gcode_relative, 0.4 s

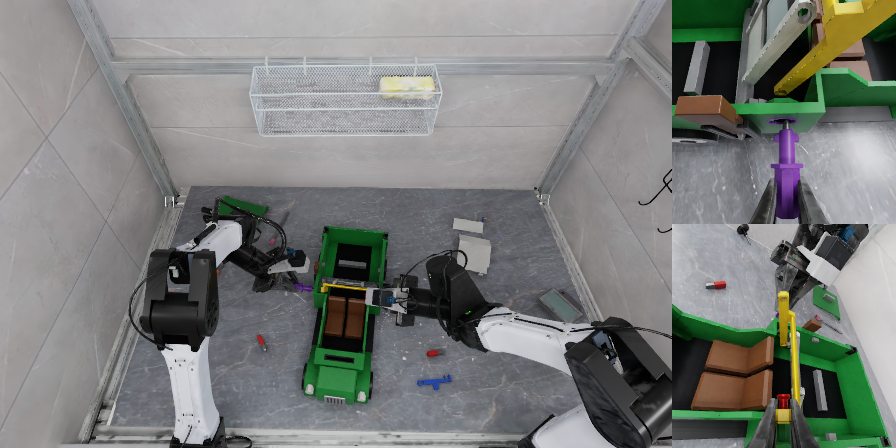R 304 -12 143, 37 82 -42, 85 -12 51, 11. L 371 169 73, -10 -69 -72, -99 15 0, 16. Camera -111 65 899, 63 0 -78, 0 -100 0

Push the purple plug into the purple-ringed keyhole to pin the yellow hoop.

T1 G91 G1 X0.0 Y0.0 Z0.0 A0.0 B0.0 C0.0 S0.0
T2 G91 G1 X0.0 Y0.0 Z0.0 A0.0 B0.0 C0.0 S0.0
